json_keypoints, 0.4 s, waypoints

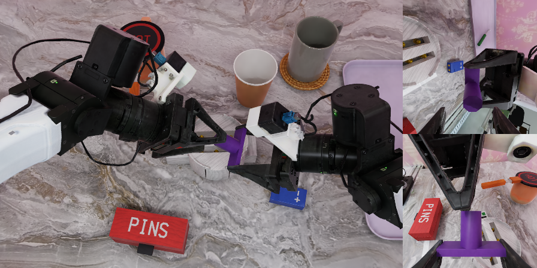R 255 -45 150, 21 91 -35, 98 -22 2, 66. L 256 9 180, -2 -82 -58, -14 -57 81, 55. Camera -5 1 723, 45 2 -89, 1 -100 -2
{"right": {"points": [229.2, -154.8, 191.2, 212.9, -35.7, 149.0, 296.4, -54.6, 150.4]}, "left": {"points": [258.1, 107.2, 249.2, 250.8, -12.0, 210.0, 261.5, 30.7, 149.5]}}

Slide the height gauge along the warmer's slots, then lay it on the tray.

{"right": {"points": [229.2, -154.8, 191.2, 233.0, -40.3, 149.3, 276.3, -50.0, 150.0]}, "left": {"points": [259.9, 85.4, 235.2, 252.8, -34.0, 197.1, 263.7, 7.6, 136.6]}}
